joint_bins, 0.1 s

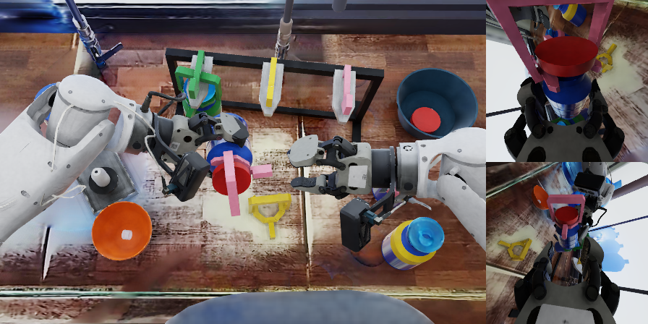R joints -28 -34 34 -101 -98 -36 -39, 424 -58 244, 9 97 -23, 48 16 86, 53. L joints 13 -49 -19 -78 113 -38 54, 469 39 193, -5 -89 -46, -47 43 -77, 83. Camera 166 20 893, 38 0 -92, 0 -100 0

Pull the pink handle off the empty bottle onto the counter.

124 126 127 127 128 136 132 116 128 128 128 128 128 128 128 153
